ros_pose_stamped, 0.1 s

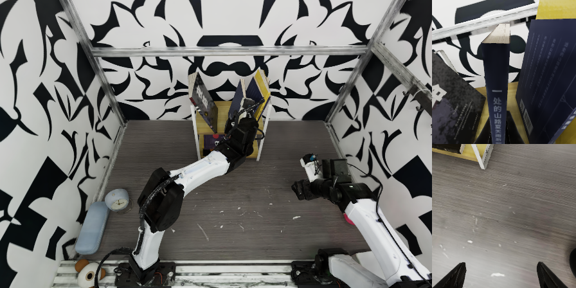R 265 -267 153, 54 16 -83, 27 -96 -1, 77. L 488 -21 311, 100 4 -9, 2 -98 -22, 7. Camera -120 67 891, 62 -1 -78, -1 -100 0
right_pose: {position: {x: 0.2653, y: -0.2672, z: 0.1528}, orientation: {x: -0.947, y: -0.128, z: -0.292, w: 0.043}}
right_gripper: {position: 0.0766}
left_pose: {position: {x: 0.4877, y: -0.0210, z: 0.3107}, orientation: {x: -0.735, y: 0.067, z: -0.669, w: 0.088}}
left_gripper: {position: 0.0073}

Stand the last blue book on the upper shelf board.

right_gripper: {position: 0.0756}
left_pose: {position: {x: 0.5003, y: -0.0331, z: 0.3063}, orientation: {x: -0.734, y: 0.073, z: -0.670, w: 0.075}}
left_gripper: {position: 0.0000}
